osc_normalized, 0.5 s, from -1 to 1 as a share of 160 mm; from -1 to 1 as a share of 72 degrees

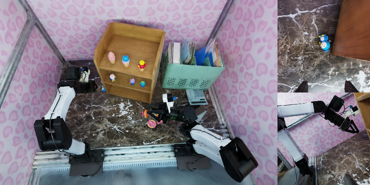R 178 -67 248, 24 96 14, 88 -16 -44, 43. L 383 267 159, 47 -25 -85, -10 -97 23, 47. Camera -110 2 972, 47 -2 -88, -6 -100 -1

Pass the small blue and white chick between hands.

[0.000, 0.000, 0.000, 0.000, 0.000, 0.000, 0.05, 0.422, -0.037, -0.368, 0.078, 0.275, -0.080, -0.04]
